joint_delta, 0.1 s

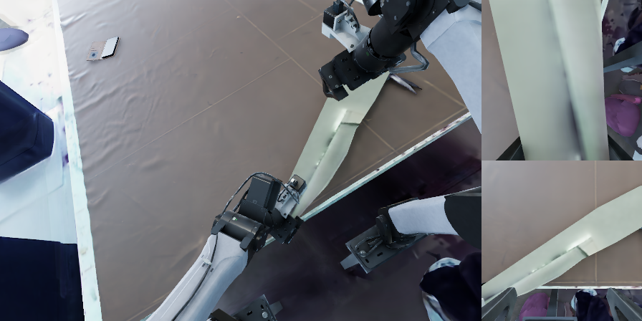R joints -13 77 99 -85 -5 -12, 274 -274 312, 46 -1 -89, 1 -100 1, 92. L joints -54 78 46 -32 9 16, 165 -33 84, 13 -44 -89, -95 -31 1, 64. Camera 0 11 705, 52 -2 -85, -45 -86 -25

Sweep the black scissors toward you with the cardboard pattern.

L475504502545496477460
